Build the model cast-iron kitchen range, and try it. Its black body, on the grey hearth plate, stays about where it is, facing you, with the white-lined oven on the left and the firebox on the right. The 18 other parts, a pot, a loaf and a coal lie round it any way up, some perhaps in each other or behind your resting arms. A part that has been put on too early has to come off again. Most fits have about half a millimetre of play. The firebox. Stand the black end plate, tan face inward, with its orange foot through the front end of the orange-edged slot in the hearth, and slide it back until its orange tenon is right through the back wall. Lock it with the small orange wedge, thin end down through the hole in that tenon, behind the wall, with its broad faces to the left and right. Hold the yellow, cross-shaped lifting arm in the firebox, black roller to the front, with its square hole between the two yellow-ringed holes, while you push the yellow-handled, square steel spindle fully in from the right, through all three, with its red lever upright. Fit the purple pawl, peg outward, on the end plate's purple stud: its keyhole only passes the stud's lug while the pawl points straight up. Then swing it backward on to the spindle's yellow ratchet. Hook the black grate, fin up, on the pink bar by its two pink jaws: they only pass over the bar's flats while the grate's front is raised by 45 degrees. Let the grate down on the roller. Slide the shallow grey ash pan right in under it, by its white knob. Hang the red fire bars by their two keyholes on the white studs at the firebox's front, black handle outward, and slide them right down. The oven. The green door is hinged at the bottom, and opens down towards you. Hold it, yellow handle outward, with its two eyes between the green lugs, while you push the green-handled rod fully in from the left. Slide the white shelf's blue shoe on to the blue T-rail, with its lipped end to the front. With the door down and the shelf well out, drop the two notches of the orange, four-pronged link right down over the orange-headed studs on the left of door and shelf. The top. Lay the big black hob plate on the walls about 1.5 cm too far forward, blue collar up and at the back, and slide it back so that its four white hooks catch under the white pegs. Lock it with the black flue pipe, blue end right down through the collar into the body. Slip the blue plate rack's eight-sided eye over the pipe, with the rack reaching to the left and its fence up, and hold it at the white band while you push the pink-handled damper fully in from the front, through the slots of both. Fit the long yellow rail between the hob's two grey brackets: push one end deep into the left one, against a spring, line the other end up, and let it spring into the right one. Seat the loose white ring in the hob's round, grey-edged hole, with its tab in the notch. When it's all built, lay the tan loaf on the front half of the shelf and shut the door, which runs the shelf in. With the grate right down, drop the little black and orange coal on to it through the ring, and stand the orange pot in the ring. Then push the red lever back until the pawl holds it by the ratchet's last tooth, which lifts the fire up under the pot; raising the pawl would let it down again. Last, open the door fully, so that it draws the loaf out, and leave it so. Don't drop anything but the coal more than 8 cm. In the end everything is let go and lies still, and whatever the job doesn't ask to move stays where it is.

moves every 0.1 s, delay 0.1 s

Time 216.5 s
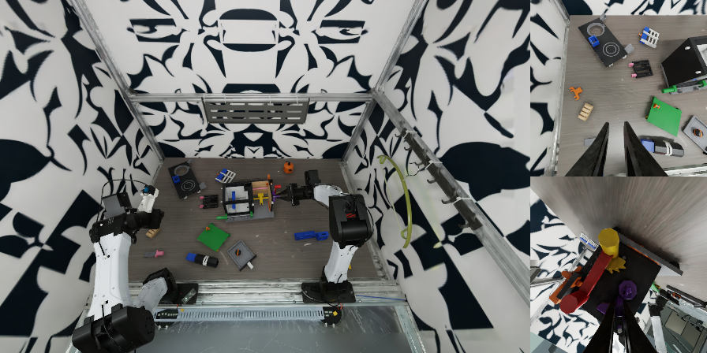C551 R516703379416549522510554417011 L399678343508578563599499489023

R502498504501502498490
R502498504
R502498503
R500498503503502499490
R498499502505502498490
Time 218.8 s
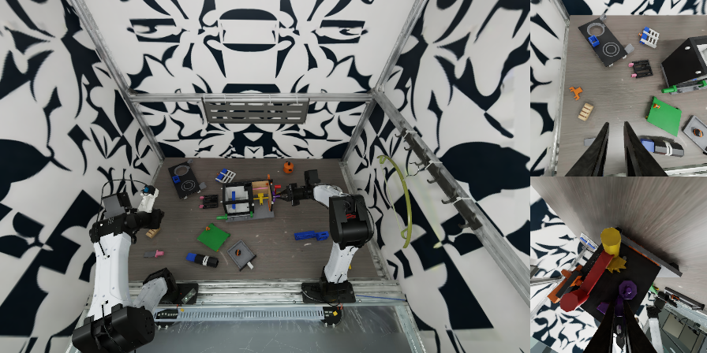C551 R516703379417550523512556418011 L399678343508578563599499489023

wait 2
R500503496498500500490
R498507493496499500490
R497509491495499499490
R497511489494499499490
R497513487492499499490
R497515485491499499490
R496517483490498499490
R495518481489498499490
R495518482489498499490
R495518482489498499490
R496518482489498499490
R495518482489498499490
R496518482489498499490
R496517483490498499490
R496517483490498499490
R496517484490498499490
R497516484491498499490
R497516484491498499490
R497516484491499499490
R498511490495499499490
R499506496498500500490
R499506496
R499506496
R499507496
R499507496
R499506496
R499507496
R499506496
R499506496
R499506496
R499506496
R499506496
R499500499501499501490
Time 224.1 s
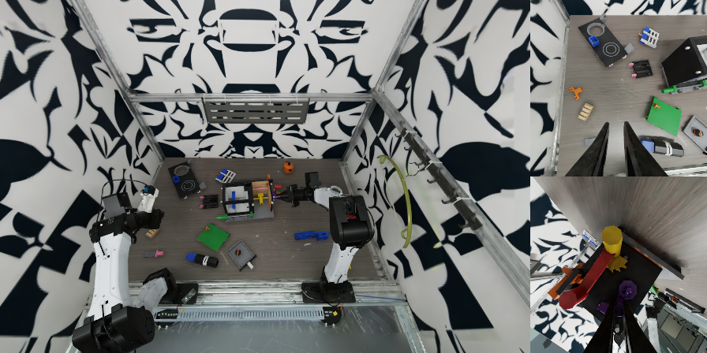C551 R516703379415546525510561422011 L399678343508578563599499489023

R498495499507500500490
R498495500501500499490
R498495501497500498490
R498495501494500498490
R497496502492499498490
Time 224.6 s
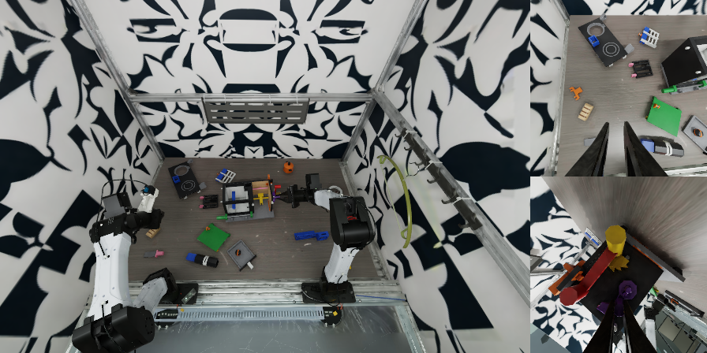C551 R516703378415545526510563423011 L399678343508578563599499489023

R495496501491499497490
R496496501492499497490
R496496501491500497490
R496496501491500497490
R496496502491500497490
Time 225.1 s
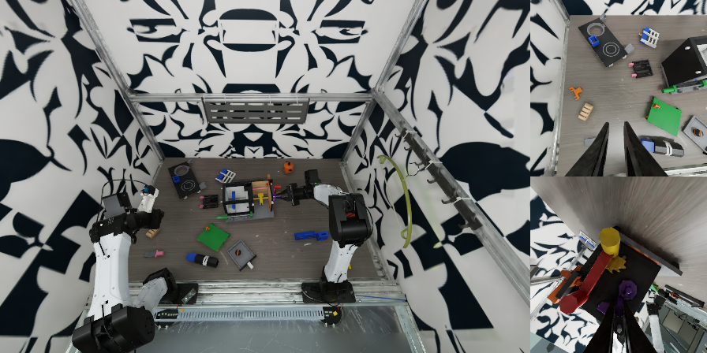C551 R516703379415549520511554417011 L399678343508578563599499489023

R495496502491500497490
R495496502491500497490
R496496502491500497490
R496496502491499497490
R496497501494499497490
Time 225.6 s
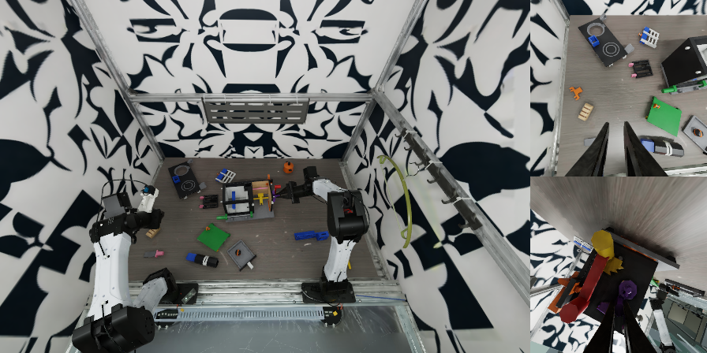C551 R516703379416552514512543411011 L399678343508578563599499489023

R496496501497499498490
R496496501
R496496502
R496496502
R496496502
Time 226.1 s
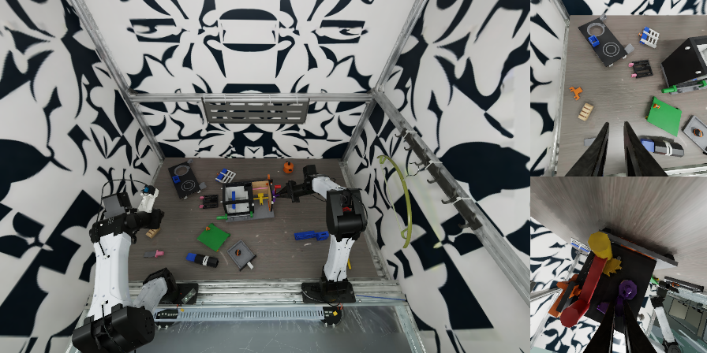C551 R516703380416553511513539409011 L399678343508578563599499489023

R496496502
R496496502
R498497501496501497490
R501499500492503496490
R502501498488504495490
R503503496485504494490
R503502497481503494490
R502502498478502493490
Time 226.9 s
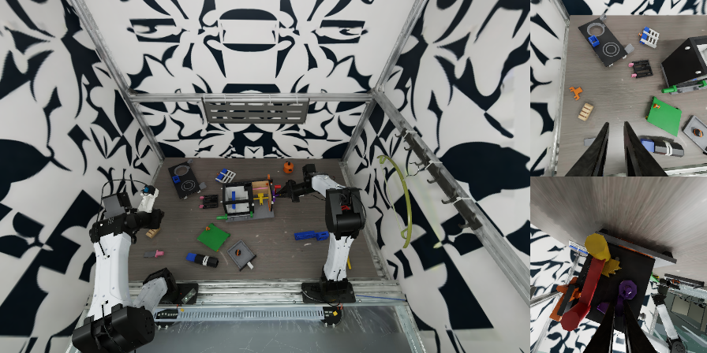C551 R516703380416554508512533406011 L399678343508578563599499489023

R501502497475501492490
R500502497474500492490
R500502498475500492490
R500502499476500492490
R499502500478499493490
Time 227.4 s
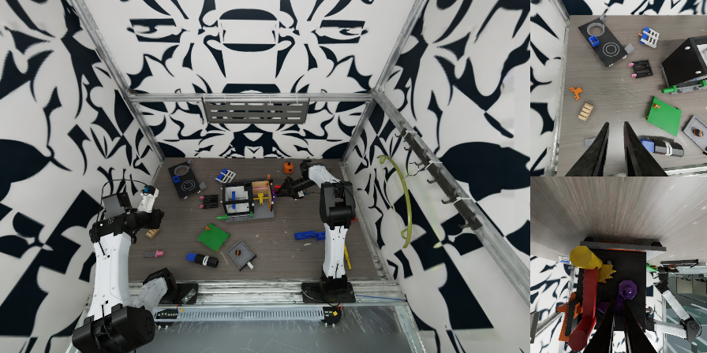C551 R516704381419557491513503401011 L399678343508578563599499489023

R499503502479499493490
R499502501486499494490
R499501499493499495490
R500500499498499496490
R500500500499499496490
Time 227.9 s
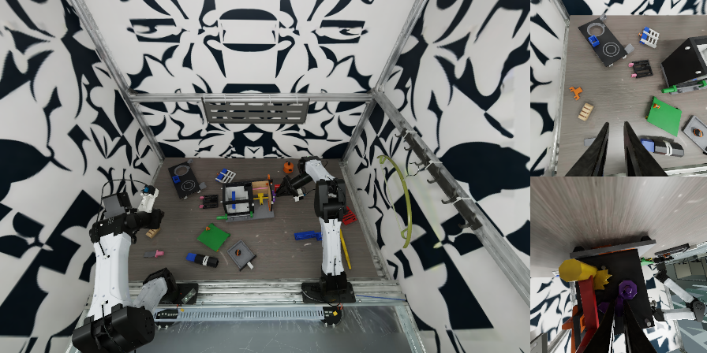C551 R516704382420557479513483402011 L399678343508578563599499489023

R500500499499499496490
R502501499499500498490
R505501500499501499490
R504501500
R504501499
R504501499
R504501499
R504501499
R504501499
R504501499
R504501499
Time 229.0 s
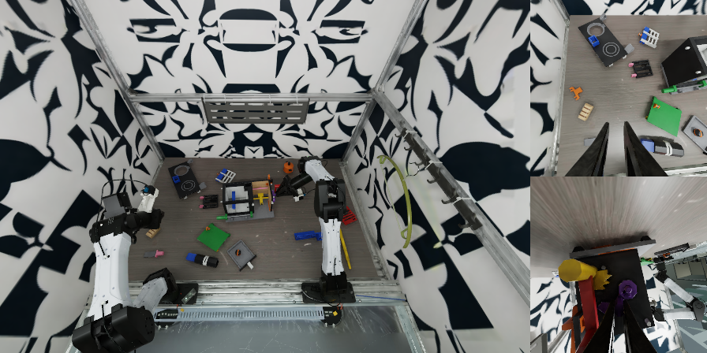C551 R516704382420557479513482402011 L399678343508578563599499489023

R503501499
R503501499
R503501499
R503501499
R503501499
R503501499
R503501499
R503501499
R503501499
R503501499
R502501499
R502501499
R502501499
R502501499
R502501499
R502501499
R502501499
R502501499500500499514
R502501499500500499514
R502501500500500499512
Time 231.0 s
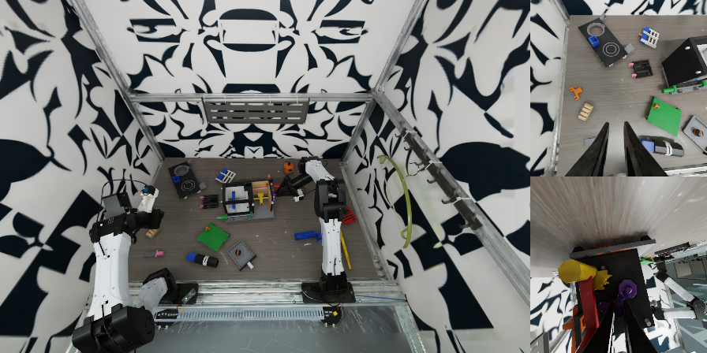C551 R516704382420556479513482403018 L399678343508578563599499489023

R501499501
R501499502
R501499502
R501499502
hold
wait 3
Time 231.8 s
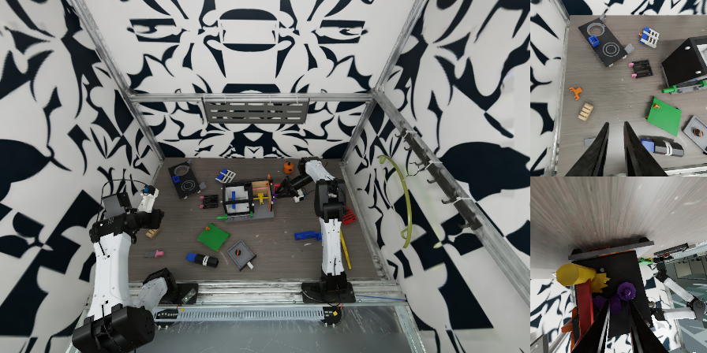C551 R516705381420557479513481403024 L399678343508578563599499489023

hold
hold
hold
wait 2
R506487491495498500500 L502494499497490491540
R513475482491497499500 L503489498493480482540
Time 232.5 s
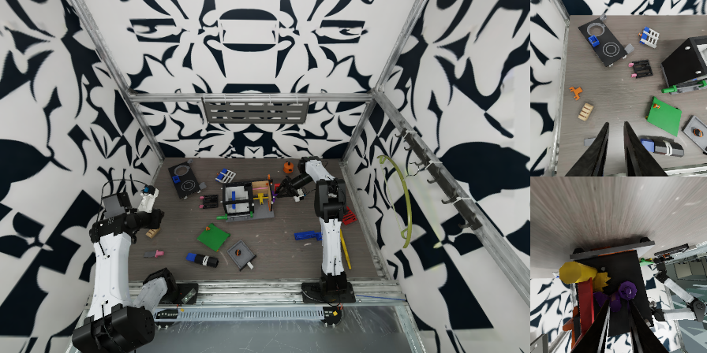C551 R516704382421557479513482403024 L399678343508578563599499489032

R519472494501495498500 L504496504489471474540
R525478507511493496500 L504506509485467471528
R533481500519487491500 L509522510481465469519
R537486487522482486500 L511528510478463469506
R542487466524477482500 L514525512478461472500
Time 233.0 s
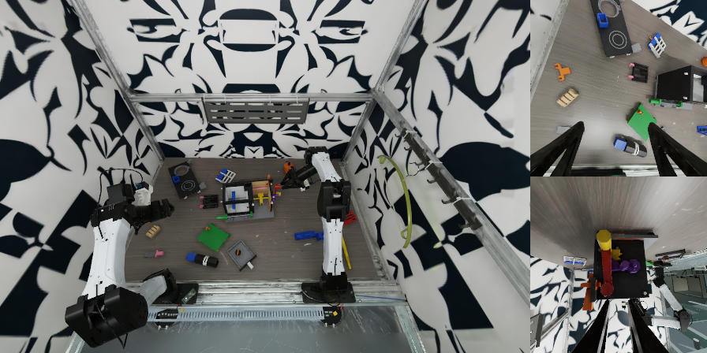C551 R523694387424564486518501402024 L401681346514584553593470523089

R546481454528474480500 L515521514477460474500
R550483449531473478500 L516517519477459477500
R552490456535472477500 L516516521476458480500
R553502465538471476500 L518516525475457483500
R553511473539469475500 L518516527474456486500
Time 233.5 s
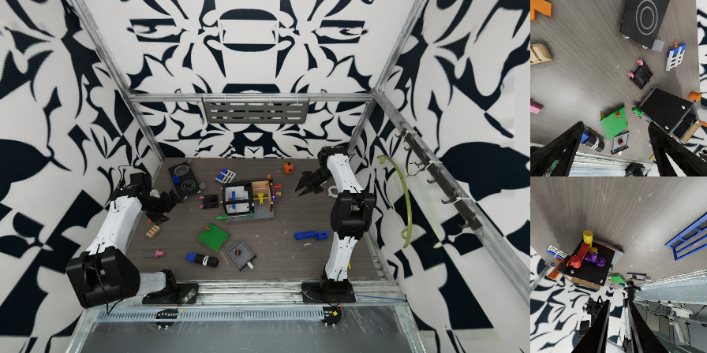C551 R540684368444583495547526416024 L408690354522591535561459568090

R553515478538469474500 L518517532474455489500
R553515481538468473500 L517518534474454492500
R551513485537468472500 L517523538476455495500
R549511487537467471500 L517527541476457497500
R545506491535467471500 L516533541480465499500
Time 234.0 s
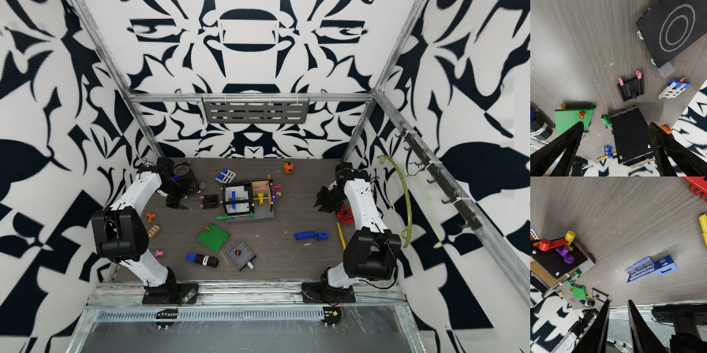C551 R559686352468593518579537450024 L417697372523595520515476596090

R542502494534467470500 L514536541483472501500
R536493499532469471500 L510536526486481502500
R531488502532470471500 L507533515488488503500
R524481507530474474500 L503522501491493503500
R519478509528478476500 L500512497494496503500
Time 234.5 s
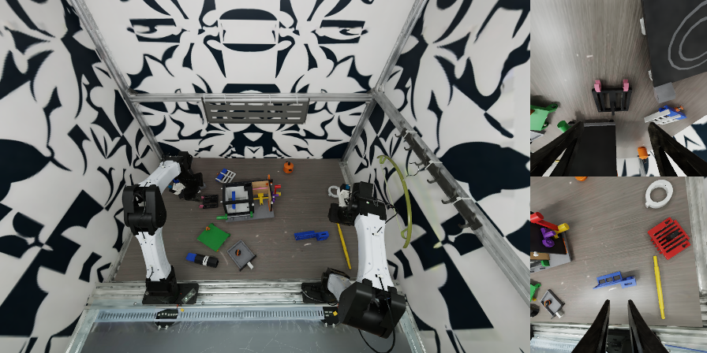C551 R572683343486588545597521491024 L422710387521597511489491599090

R512486509521485483500 L499505495495498502500
R507496507514490488500 L499504495496498502500
R504503508508493494500 L499504495496499502500
R504503511506495496500 L499505494495499502500
R505501514505496497500 L499505494496499502500
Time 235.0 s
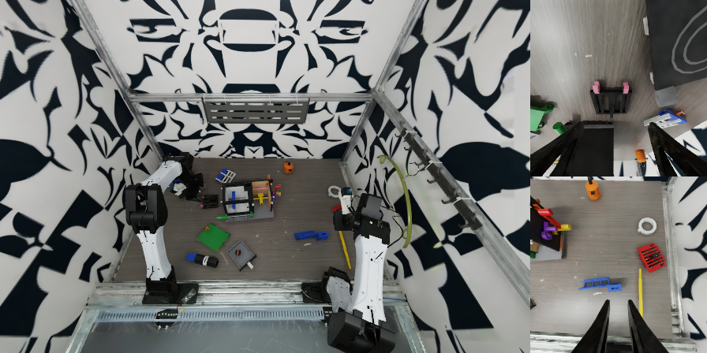C551 R575679340493580559600505506024 L422711388520597511487492599090

R504501514505497498500 L500504494496500502500
R503501513505497498500 L500503494497500501500
R503501513505498498500 L500502495
R503500512504498499500 L500501498
R503498510504499499500 L500501499
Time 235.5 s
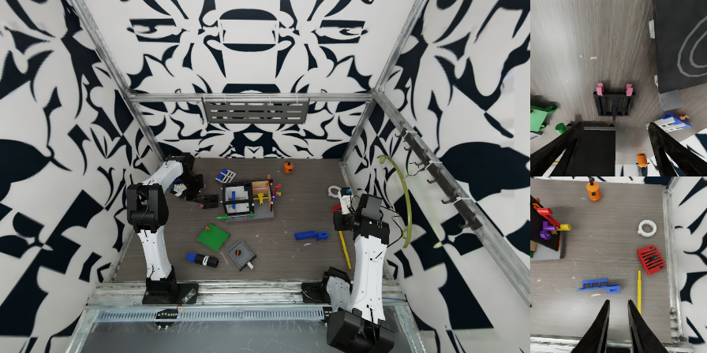C551 R575679342492579561600503508024 L422712387518598508487495599090

R502497507503499499500
R501498504
hold
hold
hold
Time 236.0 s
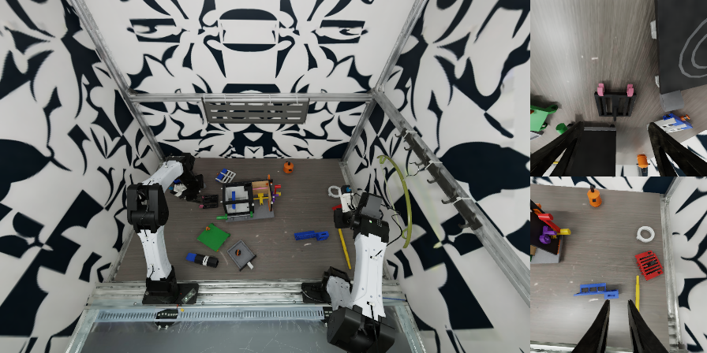C551 R576679344493577563600502509024 L422712386518598507487495599090

R500501498
R500501498
R500501498
R499501498
R499501498
R500501498
R500501499
hold
L502510504502500499500
L504519508503499499500
L504518507503499499500
L505520504501500499500
L505518502
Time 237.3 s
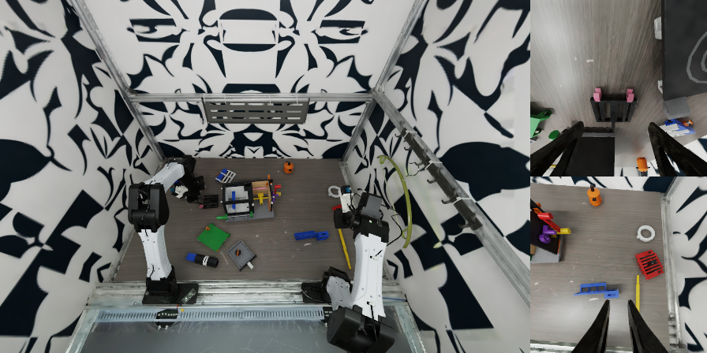C551 R576679344492578563600502509024 L422716387518598508486495599090

L505519499
L504515499500500499500
L504513500
L504510502500500500500
L504511500
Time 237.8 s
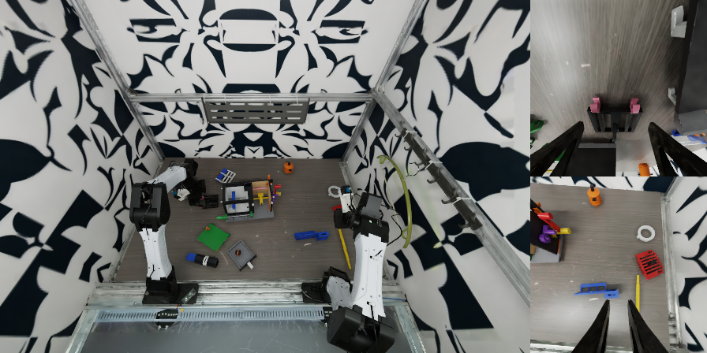C551 R576679344492578563600502509024 L423722387518598508486495599090

L505512499
L504512498
L503512498499500499500
L503509499
L503507500
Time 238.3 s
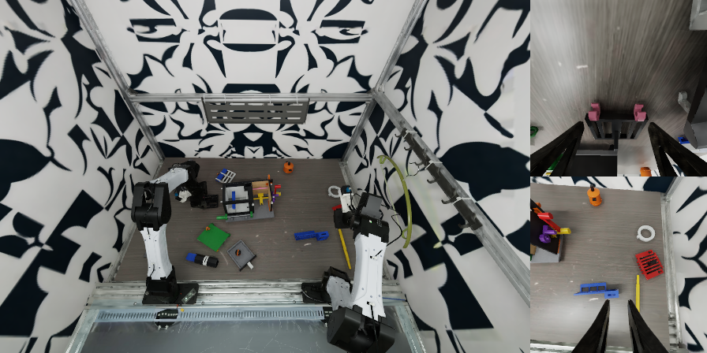C551 R576679344492578563600502509024 L424725386518598507487496599090

L502504500
L502503499
L502503499
L502503499
L502502499
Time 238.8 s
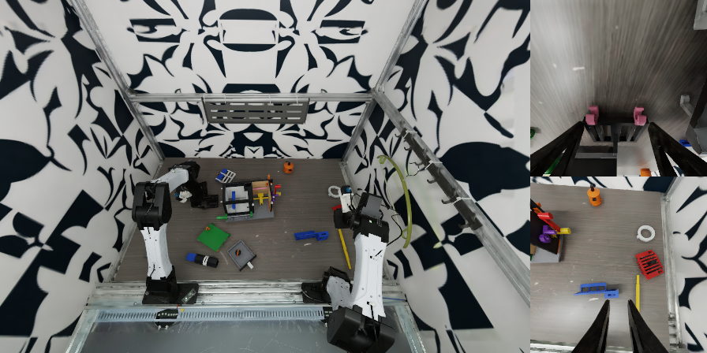C551 R576679344492578563600502509024 L424726386518598507487496599090

L502502499
hold
hold
L501500500500500500460
L501499500500500500460
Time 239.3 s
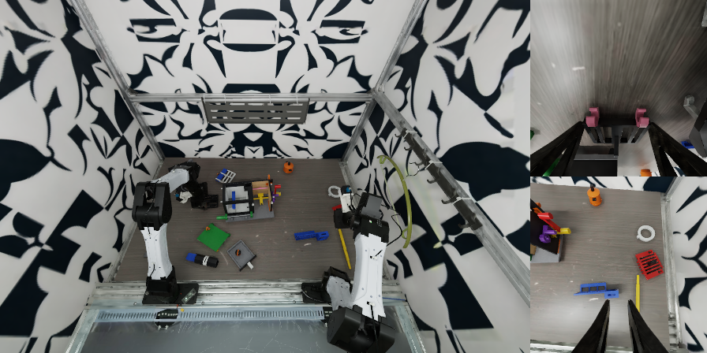C551 R576679344492578563600502509024 L424727386519598506487496599084

L500499500500500500460
L500499500500500500460
L500499500500500500460
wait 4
L500488487494499500490
L500477474487497500490
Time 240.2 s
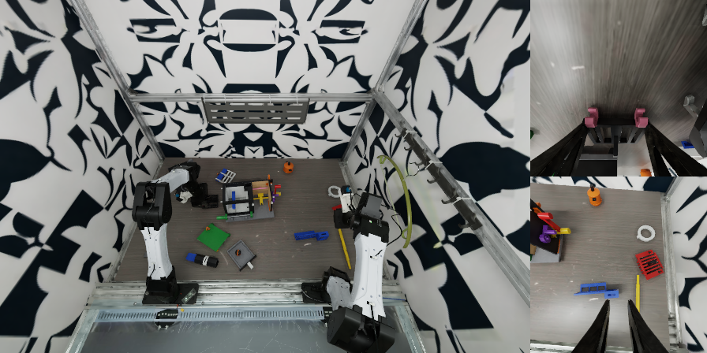C551 R576679344492578563600502509024 L425727386519598506487496599079

L496460464482490500490
L493445462480484499490
R486496488491497505500 L493429466485480498490
R471493476481494509500 L495415469489478496490
R451479487481483508500 L505409471497483494490
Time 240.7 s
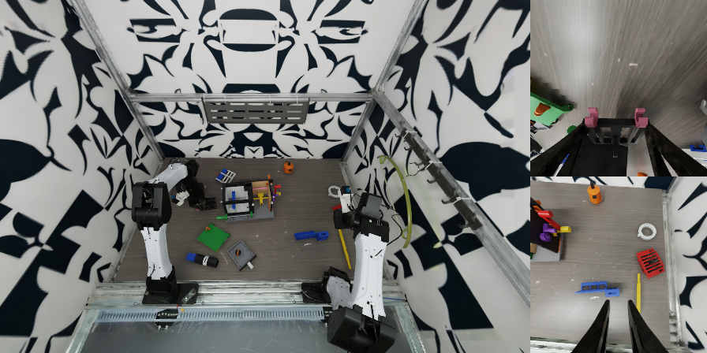C551 R575679343490580560599504510024 L425716376520597489474516595079

R437470502484473506500 L516409473501488492490
R428475511487466504500 L532421471505497488490
R425481514489465503500 L543430472507504485490
R421489510492464502500 L559442472511514480490
R419489507495464502500 L568447473515521477490
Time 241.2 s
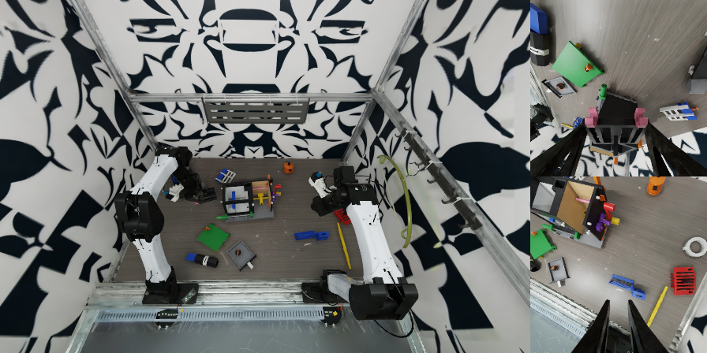C551 R548671348467588535587514548024 L433689369531595495469514594079

R417491502499464502500 L573459471517528474490
R416493500501464502500 L575469470518532473490
R415494496504466503500 L567485471515530474490
R414492496507467504500 L560494475513528476490
R418488496511472507500 L546501480511522479490
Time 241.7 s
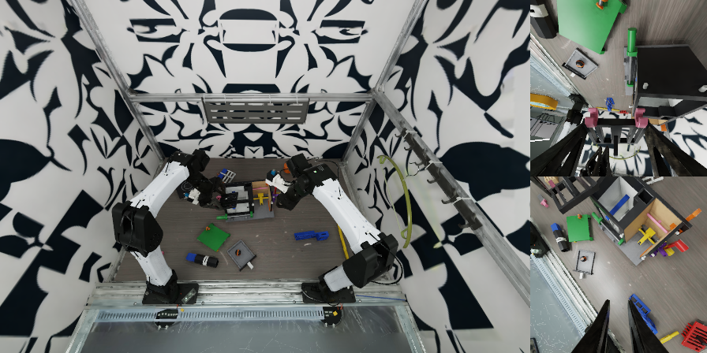C551 R514670349455589513555516582024 L460681356553584491505508600079

R421484497514476509500 L538502484510518482490
R441489494510482508500 L526503484507513487490
R457495491507487506500 L519502484504509490490
R477498495504493504500 L512496490504506492490
R487498498502496503500 L507489496505503493490
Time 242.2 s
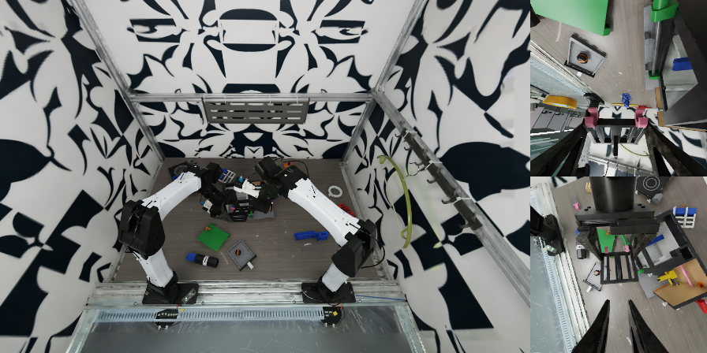C551 R489669346447585508530510595024 L471690348559578479524507597079

R493499500501497501500 L505484500506502494490
R495500500 L504484500506502494490
R496500500 L503484500505502494490
R496499500 L503484500505502494490
R496498499 L503486499504501495490
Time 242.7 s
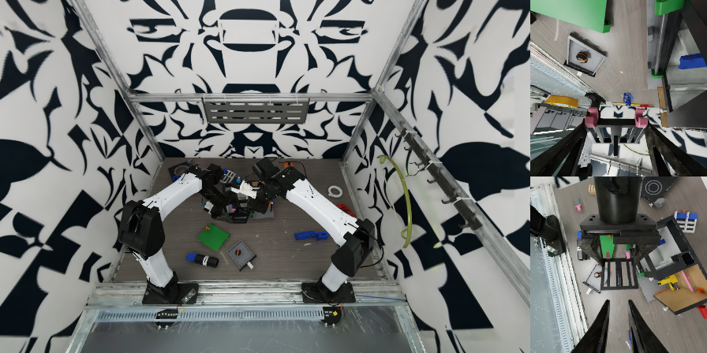C551 R488669346447584508528509596024 L472690347561577479526505596079

R496497499 L502490500503500497490
R497497499 L501496501
R498497499
L500502501
L500502501
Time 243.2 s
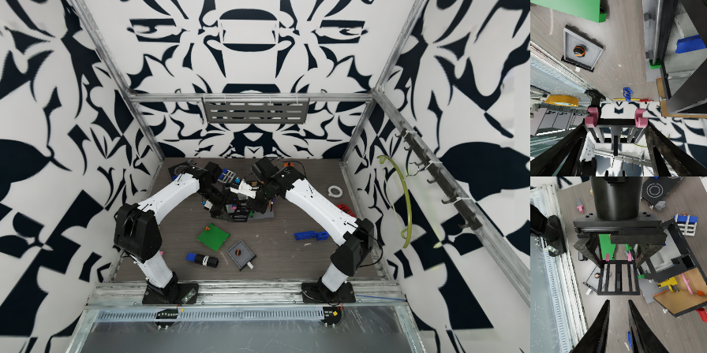C551 R487668346446584507526508596024 L473686347564575482527501596079

L499502501
L499502500
L499502500
hold
L500502500
L500502500
hold
L499502500
L500502500
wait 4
R497506501
R495510501
R493513502
R494513503
R495513503
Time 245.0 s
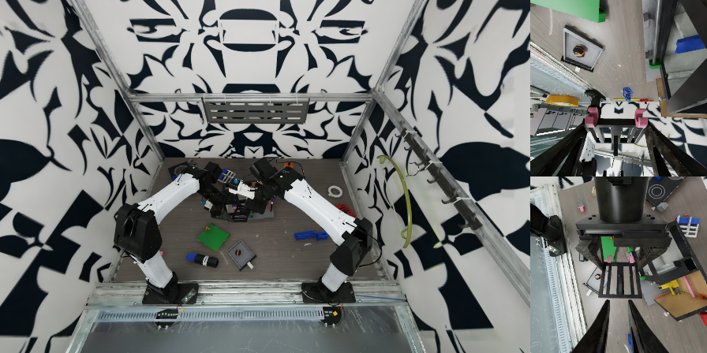C551 R485669345445584507525509596024 L473686347564575482527501596079

R496513504
R496514503
R495514504
R495515504
R496512504
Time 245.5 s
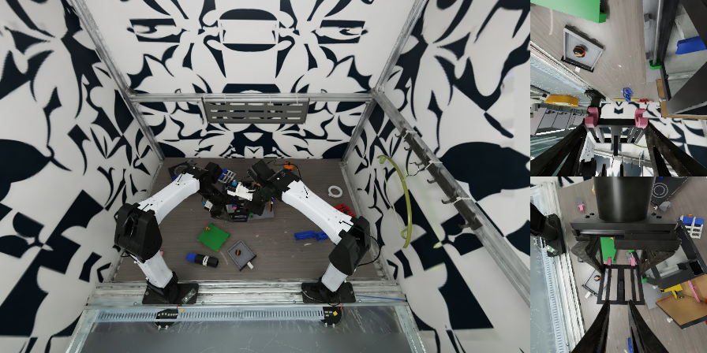C551 R483672345445583506524509597024 L473687347564575482527501596079

R498510503500503500500
R500507503500503500500
R500507503500503500500
R501506503
R501506503
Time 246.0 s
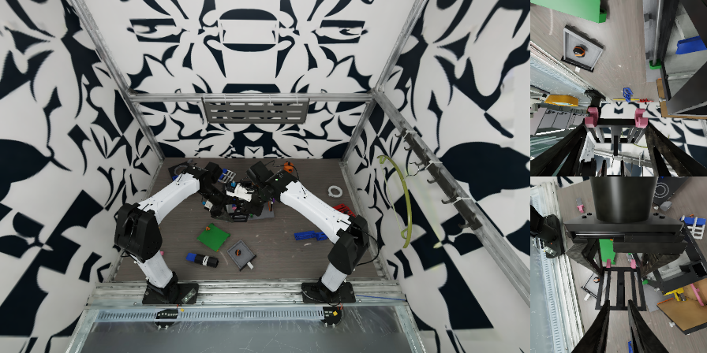C551 R482674346445583506524509597024 L473687347564575482526501596079

R502504502
R501501502
R501499502
R501498501
hold
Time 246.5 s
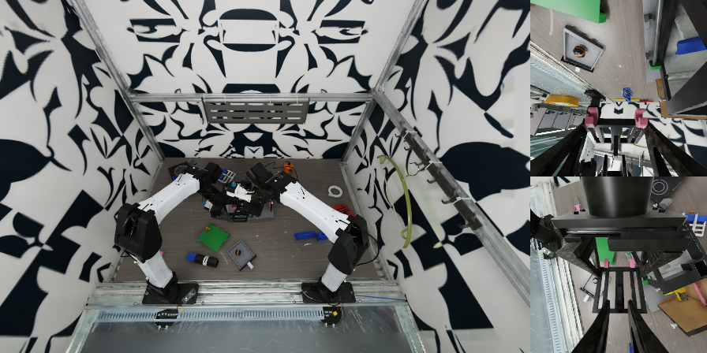C551 R482675346445583507526509596024 L473687347564575482526501596079

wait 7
R499502500
R497505500
R495507501
R494507501
R492508502
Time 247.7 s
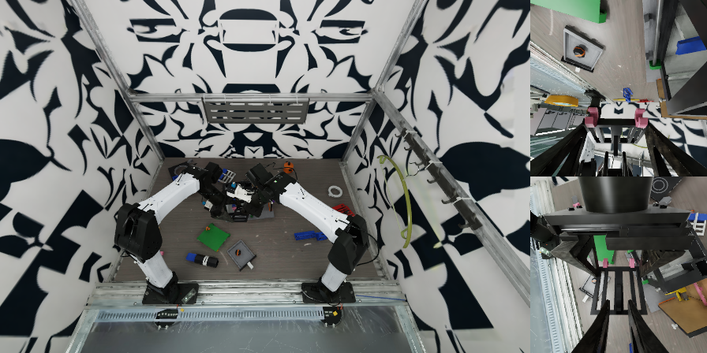C551 R482676346446584507527509596024 L473687347563575482527501596079

R492510502
R493510502
R495509502
R496508502
R496507501
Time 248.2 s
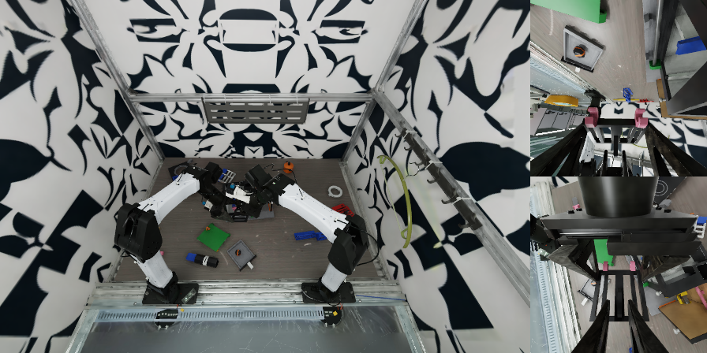C551 R481677347445583508526508596024 L473687347563575482527501596079

R497507501
R497508501
R497508501
R498507501
R499505501
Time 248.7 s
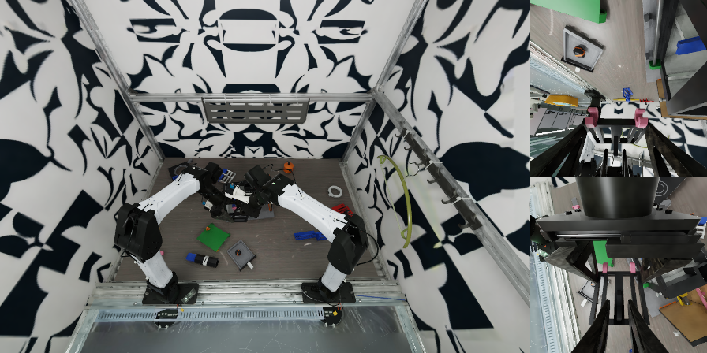C551 R480678347445583508526508596024 L473687347563575482527501596079

hold
hold
hold
R500500500500500500477
R500500500500500500477
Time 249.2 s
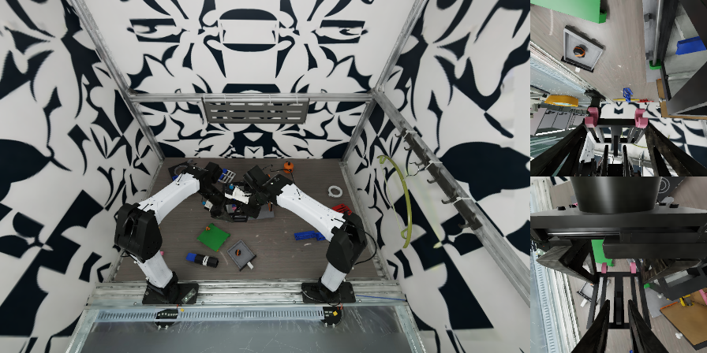C551 R480679347445583507526509596017 L473687347563575482527501596079

R500500500500500500491
hold
hold
R500499500501500500496
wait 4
L499500500500501500514
L499500500500501500512
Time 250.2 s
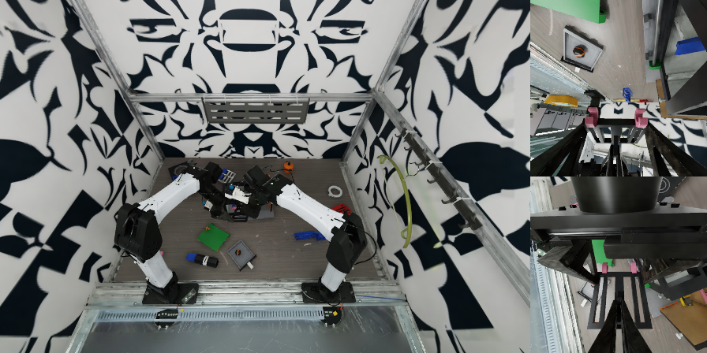C551 R480679347445583507527509596006 L473687347563575482526501596079

L500500500500501500511
R500498500 L500499500
R499497500
R499497500
R499497500
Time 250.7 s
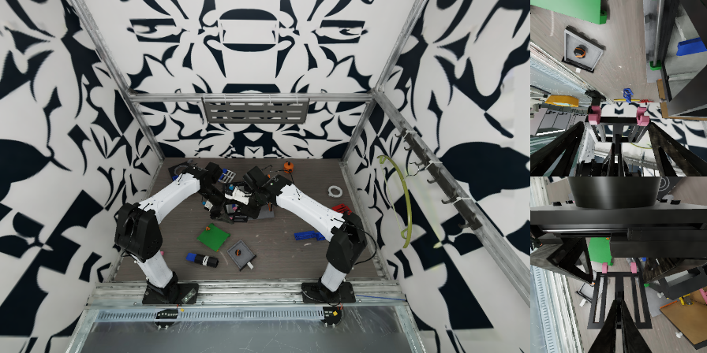C551 R480680347446584508527508596006 L473687347563575481527501596090

R499497500 L500498501
R499497500 L500498502
R499497500 L500498502
R499497499
R499497500
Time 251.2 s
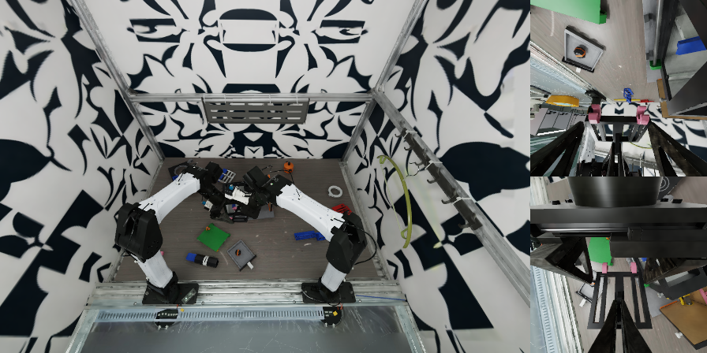C551 R480680347446584508527508596006 L473687347563575481527501596090

R499497500
R499497499
R500498500
R500498500
R500498500
R500498500
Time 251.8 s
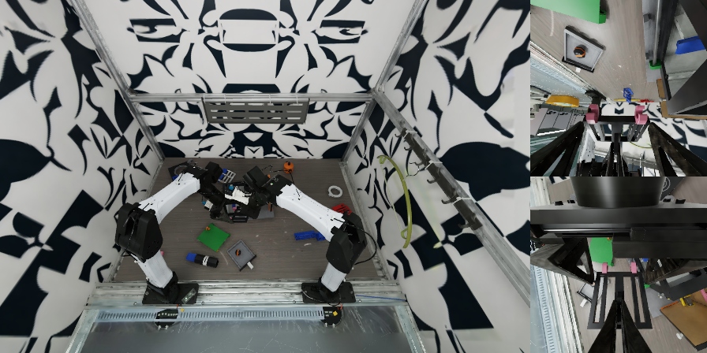C551 R480680347446584508527508596006 L473686347563575481527501596090

R500498501
R500498501
R500498501
R500498500
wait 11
L487492492497502502500
L473483485493504504500
L470470518508496504500
L470463553523488503500
